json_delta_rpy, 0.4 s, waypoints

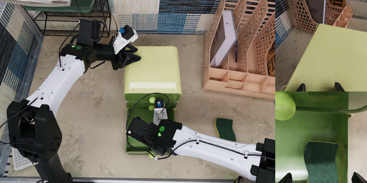R 215 -40 103, 44 -13 -89, 1 -99 16, 79. L 453 61 239, 26 -86 -43, -96 -29 2, 36. Camera 10 40 858, 43 2 -90, 2 -100 -1

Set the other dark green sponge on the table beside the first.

{"right": {"position": {"x": 0.4, "y": -4.3, "z": -79.4}, "rotation": {"roll": -0.2, "pitch": 0.1, "yaw": 0.0}, "grip": 0.83}, "left": {"position": {"x": -3.1, "y": 5.7, "z": -29.1}, "rotation": {"roll": 3.0, "pitch": 5.0, "yaw": 2.2}}}
